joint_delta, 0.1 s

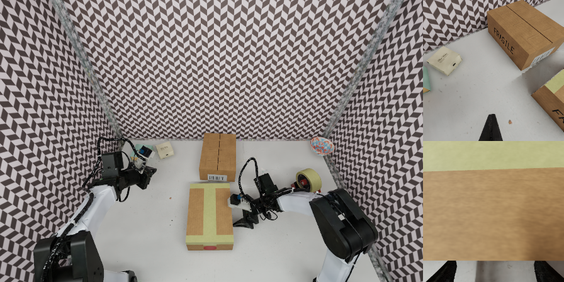R joints 24 105 52 -12 -47 -56, 277 -45 44, -4 78 -63, 100 2 -4, 79. L joints 10 81 56 -19 35 30, 392 280 185, 68 -46 -57, -56 -83 -1, 0. Camera -91 28 856, 70 3 -72, 2 -100 -1

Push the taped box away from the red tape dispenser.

R586517518625566651501 L500500500500500500501
